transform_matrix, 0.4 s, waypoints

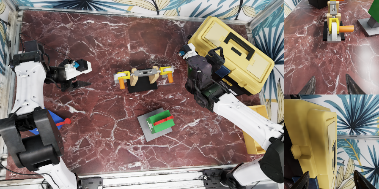R 469 -212 197, 75 -62 -23, 17 -16 97, 73. L 404 265 109, 14 -81 -57, -99 -16 -2, 51. Camera 153 197 857, 23 -18 -96, -4 -98 17
right matrix: 0.644 0.166 0.747 0.469 0.765 -0.164 -0.623 -0.212 0.019 0.972 -0.233 0.197; gripper: 0.073
left matrix: 0.073 -0.988 0.138 0.404 -0.568 -0.156 -0.808 0.265 0.820 -0.019 -0.573 0.109; gripper: 0.051

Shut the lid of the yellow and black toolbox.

right matrix: 0.638 0.211 0.740 0.448 0.769 -0.141 -0.623 -0.198 -0.027 0.967 -0.253 0.189; gripper: 0.074
left matrix: 0.074 -0.988 0.138 0.404 -0.567 -0.155 -0.809 0.265 0.820 -0.019 -0.572 0.109; gripper: 0.050
